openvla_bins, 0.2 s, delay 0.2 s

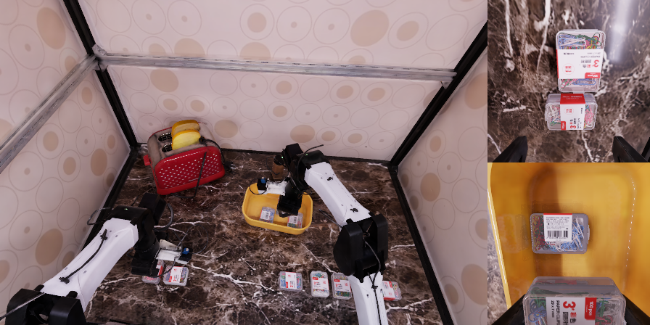R 137 145 886, -21 61 77, 24 -73 64, 68. L -256 288 757, -3 67 74, -8 74 -67, 74. Camera 859, 2 -65 -76

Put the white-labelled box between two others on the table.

115 149 106 129 123 125 72 128 128 128 128 128 128 203
